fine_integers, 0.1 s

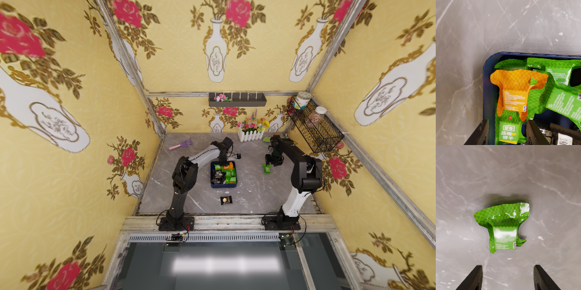R 349 -313 80, 1 -1 -100, -7 -100 1, 48. L 365 6 87, 18 -23 -96, -98 -7 -16, 40. Camera -130 55 882, 64 1 -77, 0 -100 -1
34894,-31312,8023,31270,-1055,89,4814,36539,562,8666,22209,-21088,4484,3997

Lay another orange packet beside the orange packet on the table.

34953,-31313,9578,31273,-1059,584,4896,36409,638,8546,22199,-21064,4437,3920
